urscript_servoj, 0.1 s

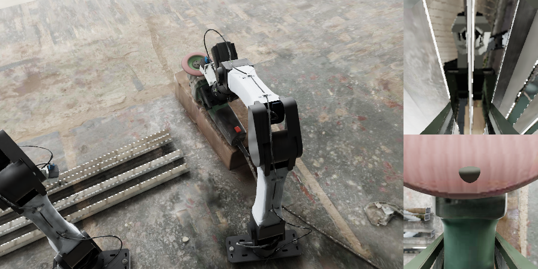R joints 8 104 84 -44 -7 -11, 433 -147 134, 41 18 -90, 36 -93 -3, 65. L joints 41 104 61 -48 -1 110, 222 430 14, -3 0 -100, -93 -37 3, 44. Camera -280 -25 963, 58 -7 -81, -12 -99 0
servoj([0.1428, 1.8220, 1.4743, -0.7752, -0.1225, -0.1894]) # right
rq_move(75) # right
servoj([0.7217, 1.8131, 1.0667, -0.8461, -0.0166, 1.9154]) # left
rq_move(134) # left

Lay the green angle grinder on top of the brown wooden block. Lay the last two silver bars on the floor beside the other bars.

servoj([0.1440, 1.8396, 1.4785, -0.7514, -0.0875, -0.1857]) # right
rq_move(190) # right
servoj([0.7320, 1.8073, 1.0640, -0.8335, -0.0141, 1.9314]) # left
rq_move(255) # left
